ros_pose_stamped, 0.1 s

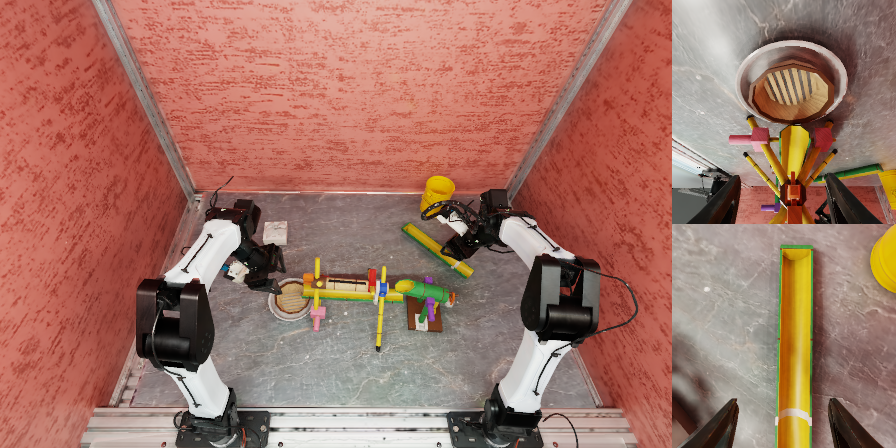R 451 -282 93, 37 33 -87, 69 -73 1, 61. L 310 198 133, -5 -45 -89, 100 -8 -2, 61. Camera -116 61 883, 63 -1 -77, 0 -100 1
right_pose: {position: {x: 0.4512, y: -0.2824, z: 0.0930}, orientation: {x: -0.898, y: -0.358, z: -0.240, w: 0.088}}
right_gripper: {position: 0.0608}
left_pose: {position: {x: 0.3096, y: 0.1978, z: 0.1333}, orientation: {x: 0.714, y: 0.660, z: -0.176, w: 0.151}}
left_gripper: {position: 0.0610}

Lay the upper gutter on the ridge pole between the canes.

right_pose: {position: {x: 0.4551, y: -0.2891, z: 0.0767}, orientation: {x: -0.900, y: -0.356, z: -0.236, w: 0.089}}
right_gripper: {position: 0.0615}
left_pose: {position: {x: 0.3094, y: 0.1979, z: 0.1334}, orientation: {x: 0.714, y: 0.660, z: -0.176, w: 0.151}}
left_gripper: {position: 0.0611}
